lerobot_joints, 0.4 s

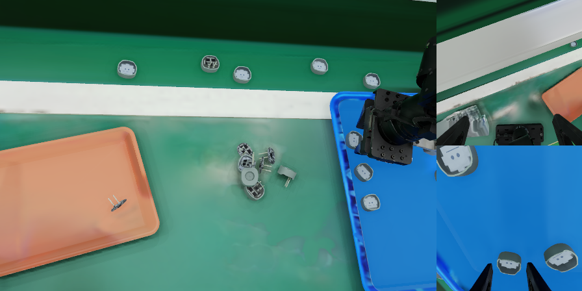R joints -4 113 78 -46 -2 78, 395 -330 29, 16 4 -99, -98 -13 -16, 40. L joints 22 62 90 -92 11 20, 189 353 302, 47 -1 -88, 0 -100 1, 94. Camera 0 1 705, 40 -15 -90, 25 -93 26
{"right_j1.pos": -4.0, "right_j2.pos": 112.9, "right_j3.pos": 78.1, "right_j4.pos": -46.4, "right_j5.pos": -2.3, "right_j6.pos": 78.5, "right_grip.pos": 42, "left_j1.pos": 22.1, "left_j2.pos": 62.3, "left_j3.pos": 90.1, "left_j4.pos": -91.9, "left_j5.pos": 10.7, "left_j6.pos": 19.6, "left_grip.pos": 100}

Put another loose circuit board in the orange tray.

{"right_j1.pos": -3.3, "right_j2.pos": 110.2, "right_j3.pos": 81.4, "right_j4.pos": -52.9, "right_j5.pos": -1.7, "right_j6.pos": 71.7, "right_grip.pos": 42, "left_j1.pos": 22.1, "left_j2.pos": 62.3, "left_j3.pos": 90.1, "left_j4.pos": -91.9, "left_j5.pos": 10.7, "left_j6.pos": 19.6, "left_grip.pos": 100}
